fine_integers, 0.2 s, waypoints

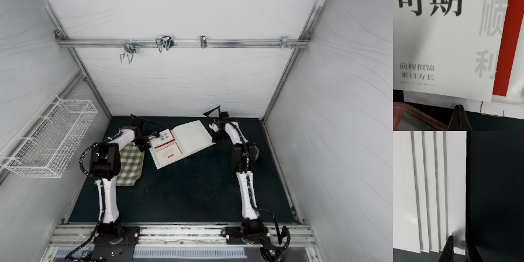R 540 -185 16, 15 32 -93, 45 -87 -23, 14. L 488 254 15, 23 -15 -96, -85 -51 -13, 0. Camera -106 -63 915, 63 0 -78, 0 -100 0
54027,-18451,1629,-27677,-6218,-3248,1446,48784,25360,1513,26854,-15502,4305,0

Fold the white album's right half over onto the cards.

52497,-17479,2008,-27423,-6318,-2295,1500,48585,24956,711,26712,-15444,4011,0
